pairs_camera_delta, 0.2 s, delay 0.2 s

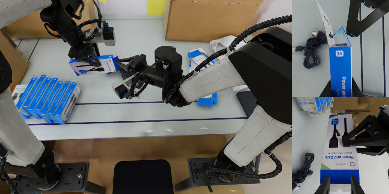R -87 -107 552, -87 -32 38, -11 -63 -77, 31. L -167 -124 557, 40 52 75, 4 81 -58, 22. Camera 554, 2 -55 -83

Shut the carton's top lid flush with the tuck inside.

R: position x=-3 y=+0 z=+2 rotation rx=-0.4 ry=+0.0 rz=-0.3 grip=-1 | L: position x=+0 y=+0 z=+0 rotation rx=+0.0 ry=+0.1 rz=+0.0 grip=-3
